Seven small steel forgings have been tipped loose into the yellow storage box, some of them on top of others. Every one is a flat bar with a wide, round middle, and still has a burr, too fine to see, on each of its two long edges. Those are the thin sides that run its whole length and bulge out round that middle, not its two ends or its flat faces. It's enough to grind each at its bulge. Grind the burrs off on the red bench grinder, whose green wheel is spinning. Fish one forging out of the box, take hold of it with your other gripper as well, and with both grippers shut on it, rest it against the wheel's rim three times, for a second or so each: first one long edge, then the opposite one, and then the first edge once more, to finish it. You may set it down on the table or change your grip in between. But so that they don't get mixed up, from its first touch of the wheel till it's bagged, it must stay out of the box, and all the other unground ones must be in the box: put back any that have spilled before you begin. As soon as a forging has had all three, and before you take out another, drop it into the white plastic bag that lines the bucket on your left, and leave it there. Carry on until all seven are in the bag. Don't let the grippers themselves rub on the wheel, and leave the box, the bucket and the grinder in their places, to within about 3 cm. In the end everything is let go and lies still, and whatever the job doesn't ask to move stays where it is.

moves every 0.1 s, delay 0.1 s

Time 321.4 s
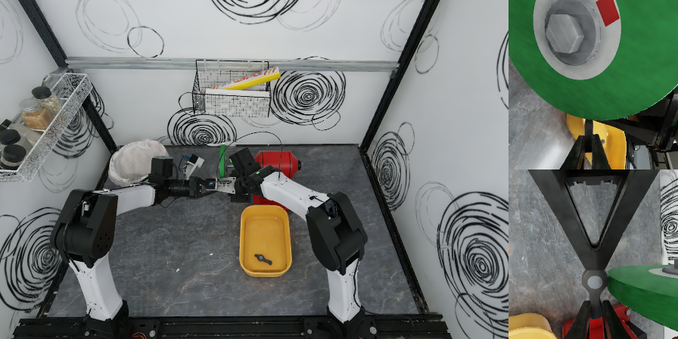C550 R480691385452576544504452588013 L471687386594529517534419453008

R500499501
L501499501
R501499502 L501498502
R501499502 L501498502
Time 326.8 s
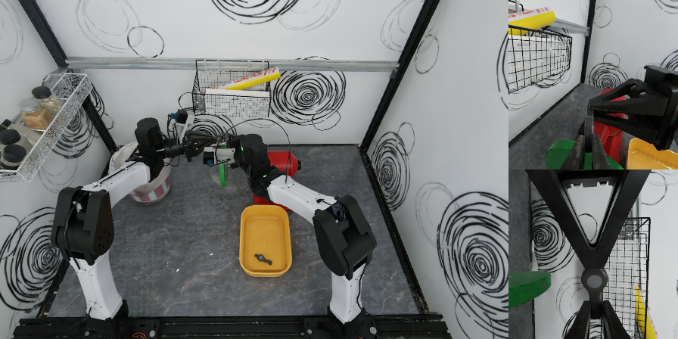C550 R479651409450511586508402517013 L470647408594504534534486407008

R500540498493500498490 L502538499493501503492
R500540498492500498490 L502538499492501503492
R500540497491500498490 L501538498491500503492
R500540497490500498490 L501538498491500503492
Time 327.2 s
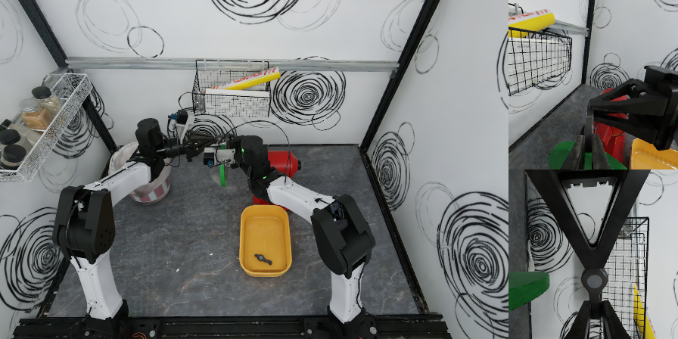C550 R480651410450508586508401514013 L470648408594503534534489407008

R500540497490500498490 L501538498490500503492
R500539497490500498490 L501537498490500503492
R500539497490500498490 L501537498490500503492
R500534497491500498490 L501533499491500503492
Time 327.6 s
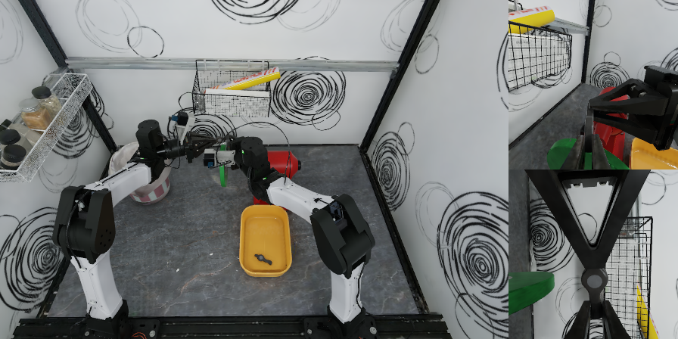C550 R479654410450510586508402516013 L470650408594504534534487407008

R500524498494500497490 L501523499494500502492
R500513498497500497490 L501512499497500502492
R500506499499500497490 L501506499
R500504499499500497490 L501504499
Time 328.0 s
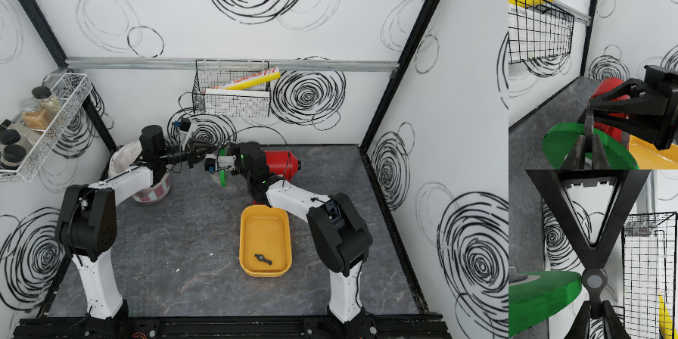C550 R479660409450514585509403522013 L470656408594507533534483408008

R500503499 L501503500
R500502499 L501502500
hold
hold
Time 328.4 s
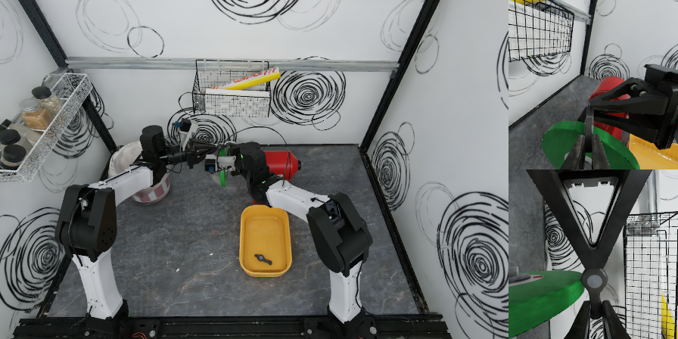C550 R479660409450515585509403522013 L470657408594508533534483408008

hold
R501502500
R501502500
R501502500
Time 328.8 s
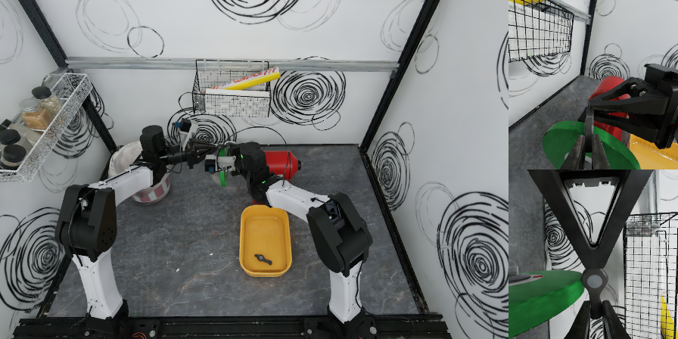C550 R480660409450515585508403522013 L470657408594508533534483408008

hold
R501502500
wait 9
R501497499 L501496499
R502493499498500500490 L501492499497500500492
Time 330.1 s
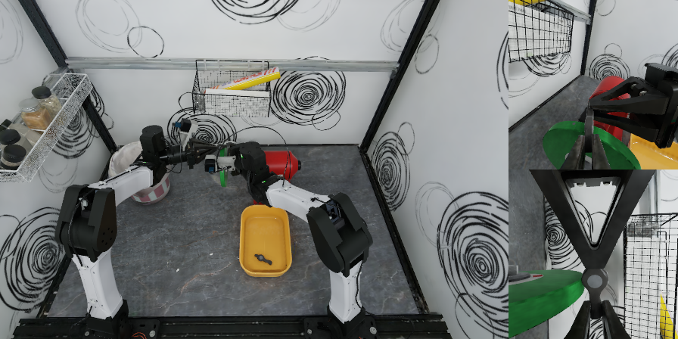C550 R480660409450516585507403522013 L470657408594508533534484407008

R502486487493499500490 L502483488492499500492
R502480476489499501490 L503476477488499500492
R502483464485499502490 L502479464484499499492
R500487458484499503490 L498483457483499499492
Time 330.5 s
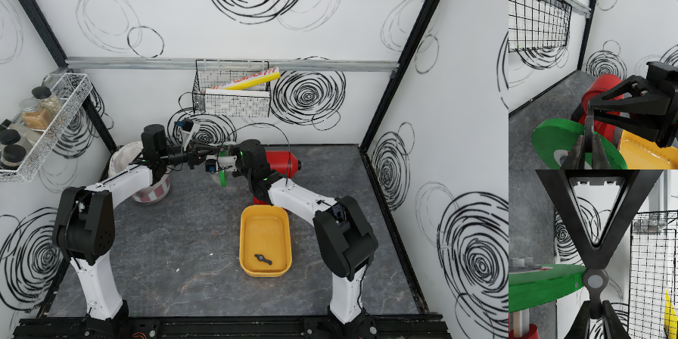C550 R481660405451526583505405532013 L472657404594513532534474410008

R498490461486499503490 L496486460485498498492
R499500463485500503490 L498496463485499498492
R500510465484501503490 L499506465484499498492
R500514468485501504490 L499510468485499498492
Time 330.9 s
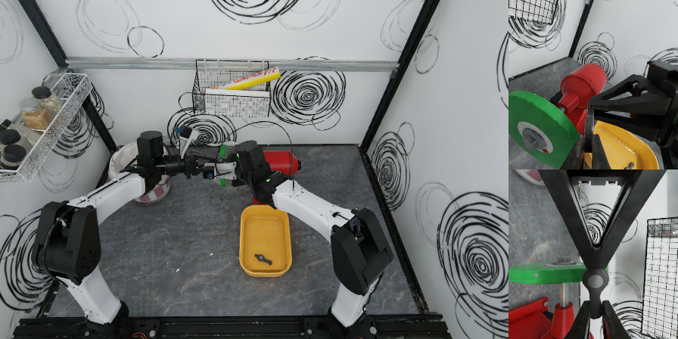C550 R481661392451542576503413550013 L472657391594520529535457417008

R500520472485502505490 L499516472485499498492
R500522476485502506490 L498517476486498498492
R498521480486502506490 L498517481487498497492
R498524485486502506490 L497520487487498497492
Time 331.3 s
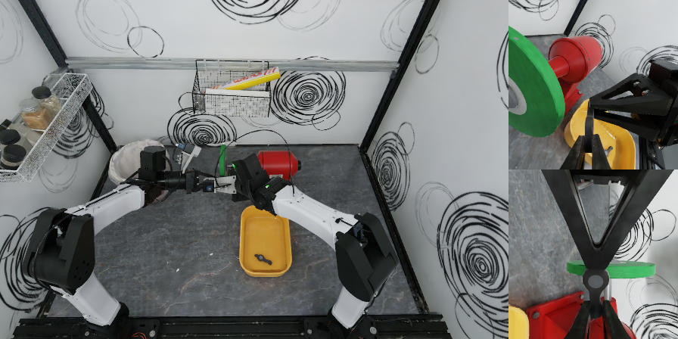C550 R482672381452558566501425566013 L472668381594526524535441427008

R497526491486503507490 L497522493487497497492
R496527496487503507490 L496523498487497497492
R494529506486503507490 L495526508487497497492
R494528513487503507490 L495525516487497498492
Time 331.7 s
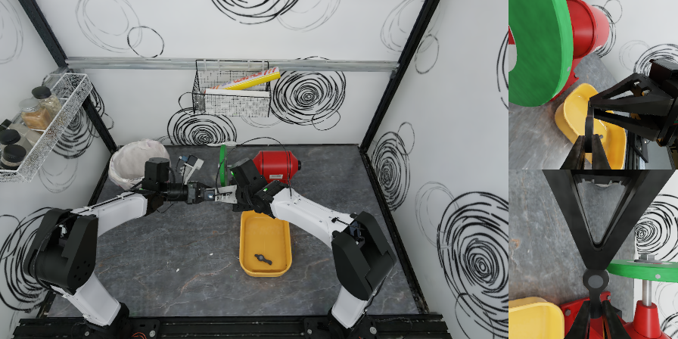C550 R482681375453568556500437578013 L473678376594529519535429438008

R493522518489503507490 L494519520490496498492
R492512520492503507490 L494509521493496497492
R492499518497504507490 L495498518498497497492
R492494520499504507490 L495492520500497497492
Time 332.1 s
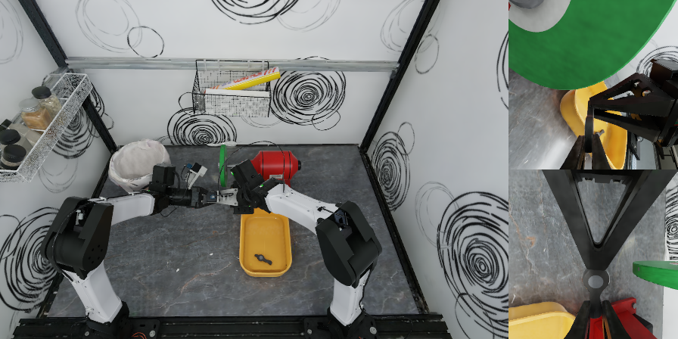C550 R482692376453577544500450587013 L473689377593533514535421450008

R492491522500504508490 L494489522501497498492
R491491524500504508490 L493489524501497498492
R491492523500504508490 L493490523501497498492
R490492521501504508490 L492491521502497498492
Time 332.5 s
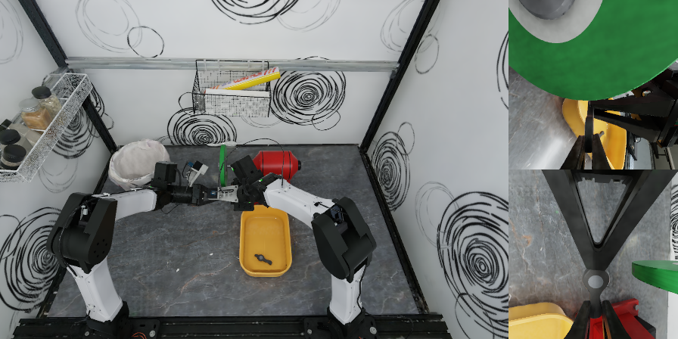C550 R483693378454578542500453588013 L473690380594533513535419453008

R490491521502504508490 L492489521502497498492
R490489521502504508490 L492487521503496498492
R491488520503503508490 L493486519504496498492
R491488518503503508490 L493486518504496498492
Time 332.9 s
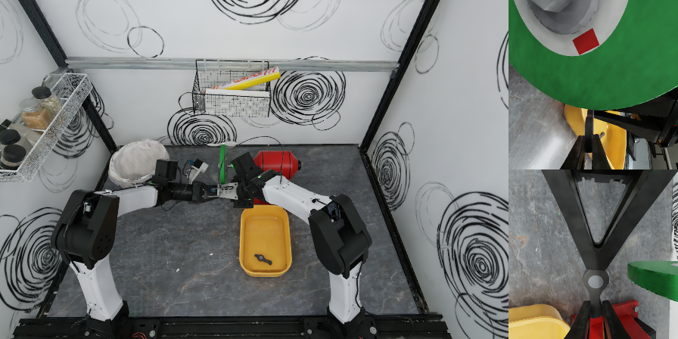C550 R482693380454579541501454589013 L473690382594533512535418454008

R491489517503504508490 L494487516504497498492
R492489517503504508490 L494487516504497498492
R491489516503504508490 L494488515504497498492
R491490516503503508490 L493488515504496498492
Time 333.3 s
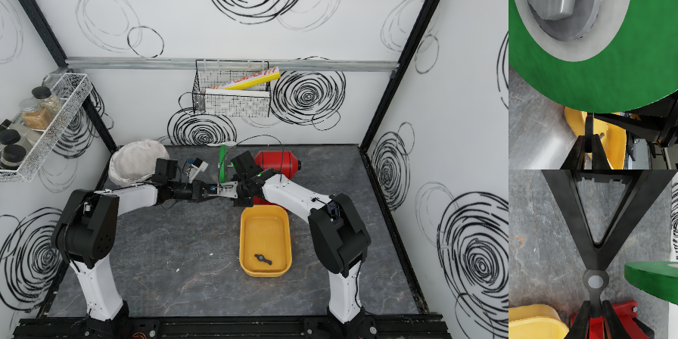C550 R482693381454579541501454589013 L473689383594533512535418454008

R491490515503503508490 L494489514504497498492
R492491513503504507490 L494490512504497498492
R494492511502504507490 L496491510504498498492
R495494508501503505490 L498493507503498498492
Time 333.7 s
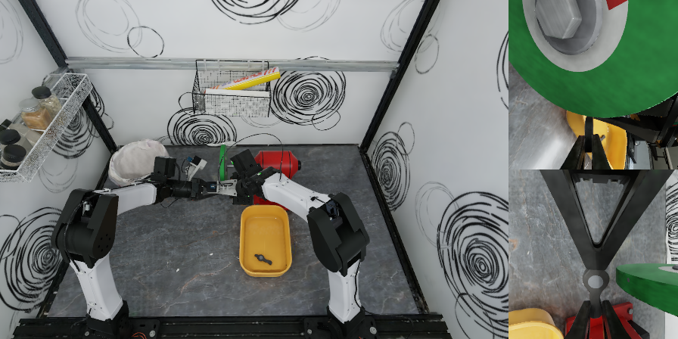C550 R481692383452577542502453588013 L472688385594533514535419453008

R497495506501503504490 L499494505
R498497503500502503490 L500495503
R498498501 L500497501
R499499501 L501498500
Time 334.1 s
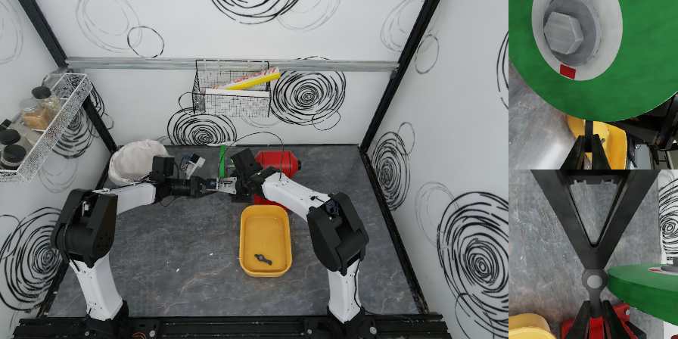C550 R481691385451575544505452588013 L471687386594531516535419453008

R499498501 L501498500
R499498501 L501497500
R499498501 L501497500
R499498501 L501497500
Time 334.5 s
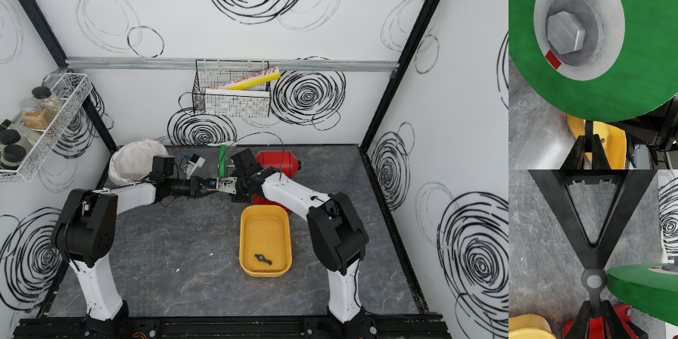C550 R480691385451575544506453588013 L471687386594531516535418454008

R499498501 L501497500
R499498501 L501497500
R499498501 L501497500
R499498501 L501497500
R499498501 L501498500
L501497500
L501498500
R499498501 L501498500
L501498500
L501498500
L501498500
R499500497 L500500496
R500502493501500500490 L500501492501501500492
R500504487501501500515 L500504487501502500492
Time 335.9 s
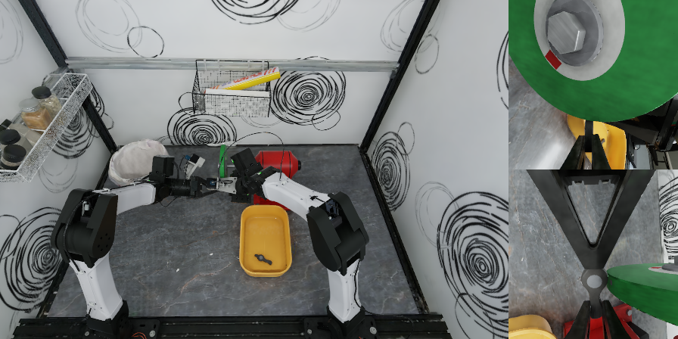C550 R480691385451575544506453588013 L471687387594531516535419454008

R500506482500502500515 L501506481
R502503480499501499513 L500504481498503500492
R505502478498499497500 L498504483495502500492
R511501471495499495500 L490500482493501501492
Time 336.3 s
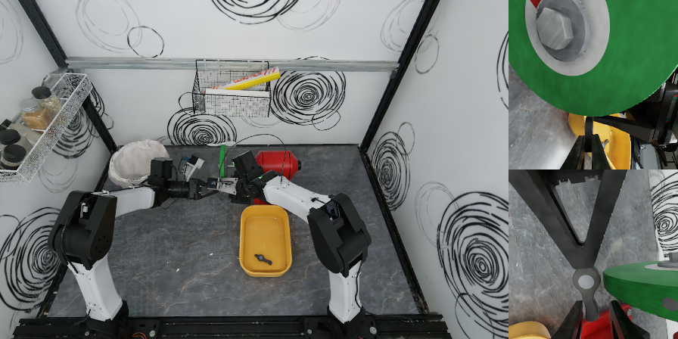C550 R480690386450572548512451586027 L471687385594529518534422448008

R517502462492500493500 L481498478492500502492
R524509453488503491500 L471491476492497504492
R529518445483505490500 L465488476492494505492
R529527444481505489500 L468491475490493506492
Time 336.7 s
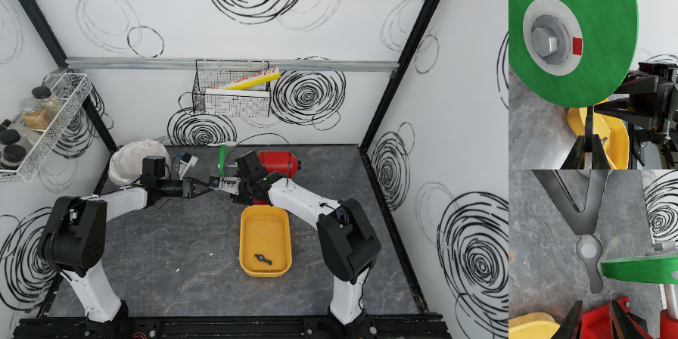C550 R483686381450571549517452586027 L466680384594528521535425443008

R531532443478506488500 L469494479489491509492
R533533442477508488500 L468497484488488511492
R534531442478508488500 L466499489488486513492
R535530440478508488500 L464496496488484514492
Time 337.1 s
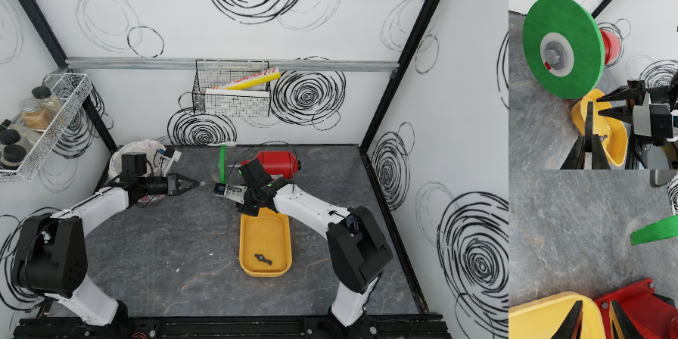C550 R489690372456579543524464590027 L456671381590531531543430443008

R536529439478509487500 L463493502489484515492
R535529440478508487500 L464494503489484514492
R537529439478509486500 L463498505488484515492
R539529438478509486500 L463501506488484515492
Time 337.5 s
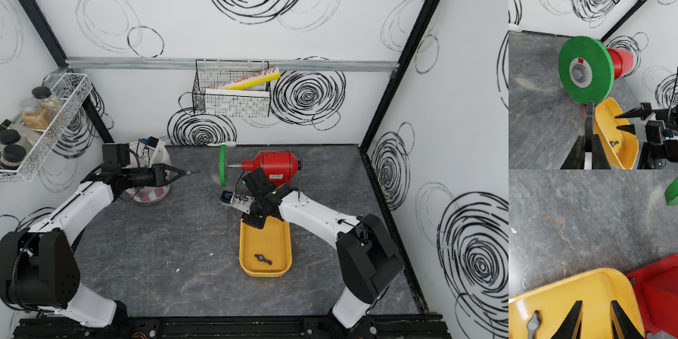C550 R495694362463585536534476591027 L445662386580539545559438449008

R539528438478509486500 L463502508488485514492
R539527438479509485500 L462506511487484514492
R539527439479510485500 L461512513486484515492
R540527439479509485500 L462518515485484514492
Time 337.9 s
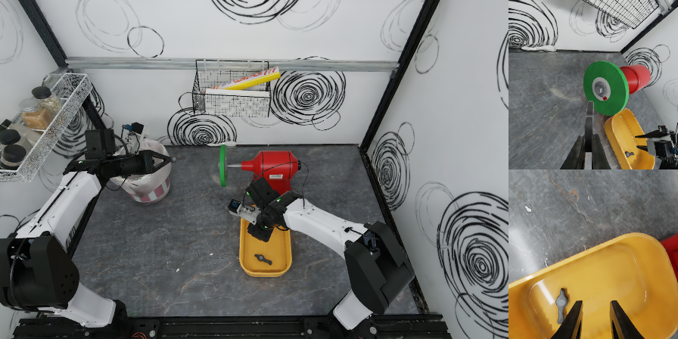C550 R502698351470591528544487589027 L434654393568545558573448456008

R537526445481507485500 L461525516484484514492
R534525451484505486500 L460529517484483515492
R529524455486503487500 L461529516484484514492
R526521461488501488500 L460532516484484515492
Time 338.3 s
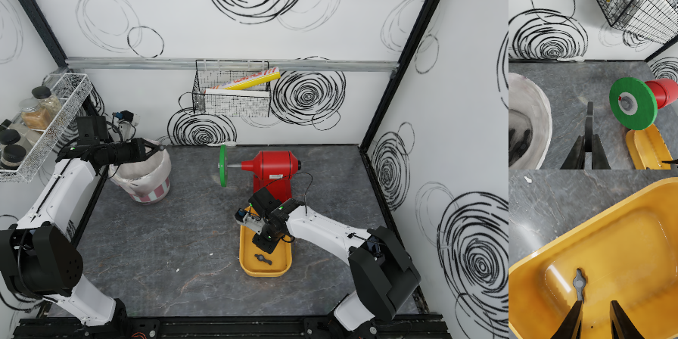C550 R507703343476595521553495584027 L424651402552553567585458467008

R522518467490498489500 L458535516485483515492
R520515471491497490500 L459537514485483514492
R519514473492496490500 L470535504485487510492
R518513474492495490500 L474535501485489509492
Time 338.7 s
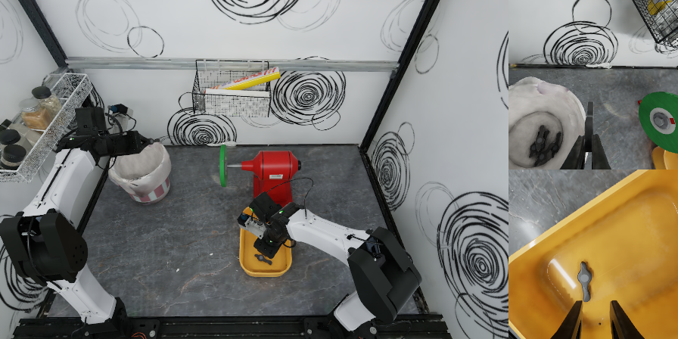C550 R508706340478596518556497583027 L413654411536559572593469480008

R517512474492495491500 L476534500486490508492
R518512474492495490500 L476534501487490508492
R518512474492495490500 L477535499486491507492
R518512474492495490500 L480532498487492506492
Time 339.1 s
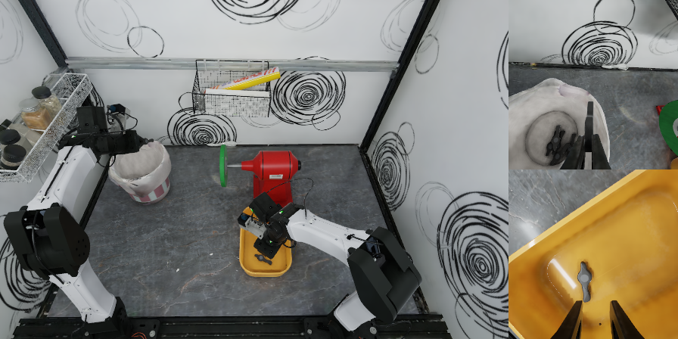C550 R508706340479596518556497583027 L408657414526563573596475487008

R517510476492495491500 L483528498488492505492
R515507481494496493500 L486527495489493504492
R511503486495497495500 L487527495489494504492
R508501491497498496500 L487527495489494504492
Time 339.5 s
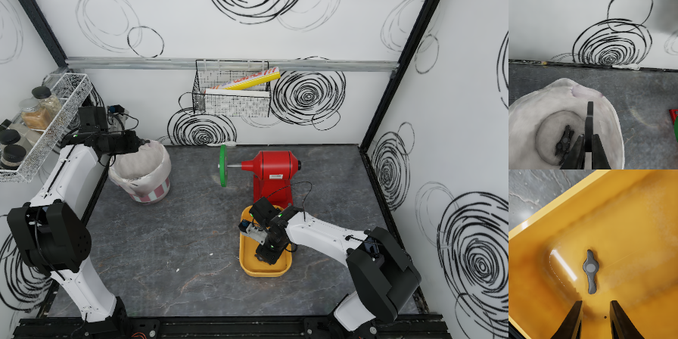C550 R511709336483598513554498584027 L405659416520565573598479492008

R504499495 L486528496489494504492
R501498498 L486528496489494503492
L489525495490495503519
R498498501 L491522494490496502519
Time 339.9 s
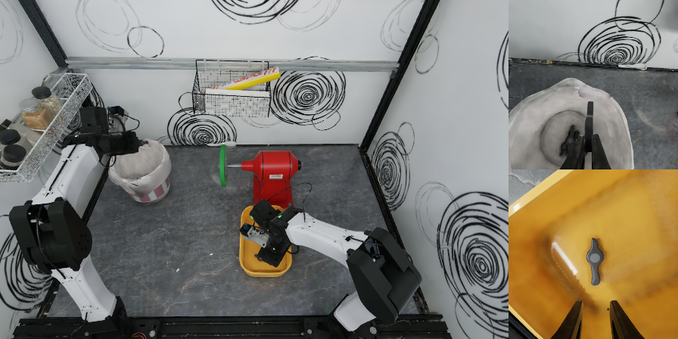C550 R513709334486598511552498585027 L403661417517566573598482494009

R498499502 L493520493490496501516
R498499502 L493522492490496501500
R498499502 L494524491489496501500
R498499502 L494525490488496501500
